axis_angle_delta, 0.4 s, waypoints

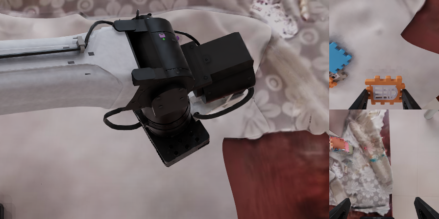R 270 -438 310, 45 2 -89, 1 -100 -2, 95. L 88 35 57, 0 0 -100, -92 -40 0, 50. Camera -118 13 711, 36 4 -93, -11 -99 -9

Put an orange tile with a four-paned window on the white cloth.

right position: 0.0 0.0 0.0
left position: 0.0 0.1 -0.5; rotation: 0.96 0.29 -0.03 0.8; gripper: 4.0
